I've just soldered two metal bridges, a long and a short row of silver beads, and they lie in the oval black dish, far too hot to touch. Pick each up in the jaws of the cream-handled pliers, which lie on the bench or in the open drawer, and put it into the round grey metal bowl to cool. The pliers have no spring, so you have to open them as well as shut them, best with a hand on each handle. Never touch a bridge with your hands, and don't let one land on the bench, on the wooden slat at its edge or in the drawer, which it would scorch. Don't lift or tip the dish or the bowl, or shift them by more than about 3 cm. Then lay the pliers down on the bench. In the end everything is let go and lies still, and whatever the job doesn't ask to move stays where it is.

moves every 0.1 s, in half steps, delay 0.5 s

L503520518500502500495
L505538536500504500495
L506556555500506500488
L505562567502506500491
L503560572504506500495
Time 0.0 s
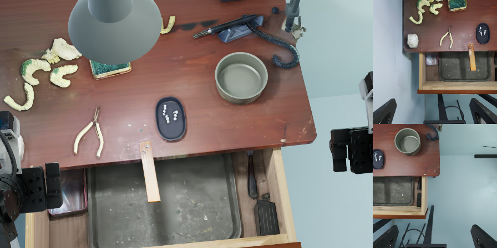C568 R571706325494589545600502510095 L434707311495589546600502509094

L502558574504506500490
L502556576506506500490
L504558577506506500495
L504540556506504500500
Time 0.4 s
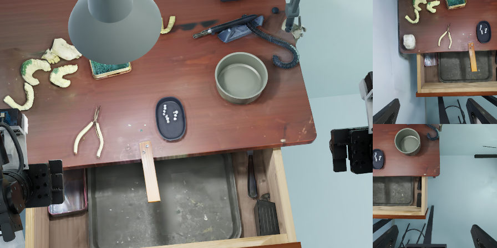C568 R571706325494589545600502510095 L435713315496590544600501505084

L504540556506504500491
L503544560506504500491
L507558569504506498494
L506550553
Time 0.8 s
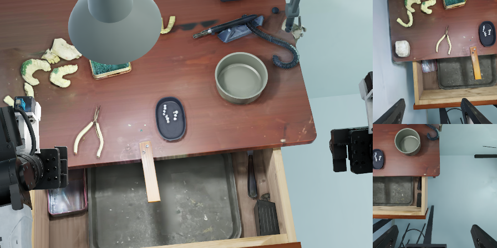C568 R571706325494589545600502510095 L436726326499590544600501501072

L506550555502506498490
L508546559504506498491
L511558569504508498495
L512548553502508498500
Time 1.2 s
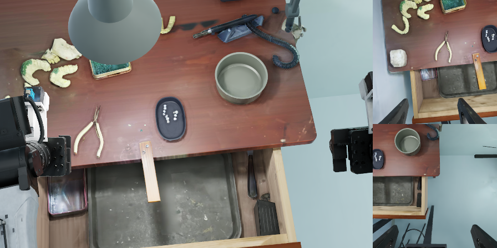C568 R571706325494589545600502510095 L436733335500589545600501498063

L510552549502508498492
L511554547504508498492
L512568551502510498500
L513582543500508498500
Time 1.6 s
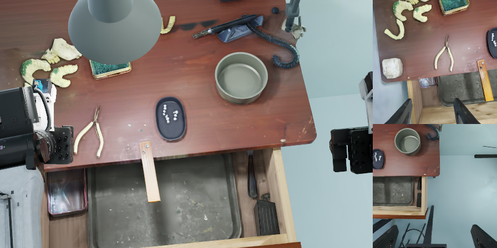C568 R571706325494589545600502510095 L437740342501589545600501497054

L512578533502508498500
L510564525504506496500
L508550523504506496500
L508530521504506498500
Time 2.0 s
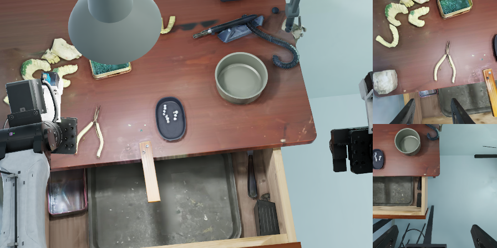C568 R571706325494589545600502510095 L437748349501589545600501494047

L509530515504506498500
L510530507502506498500
L510534503
L510532503498504496500
